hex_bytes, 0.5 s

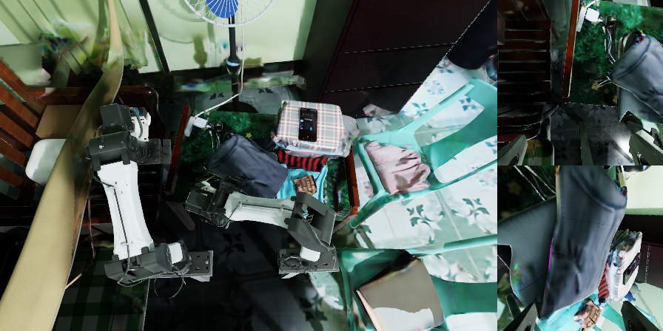R -44 851 346, 17 69 70, 26 -72 64, 79. L -275 670 385, 0 88 47, 100 -2 4, 95. Camera 1573, 1 89 46, 100 -1 0

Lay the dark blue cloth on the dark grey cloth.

done
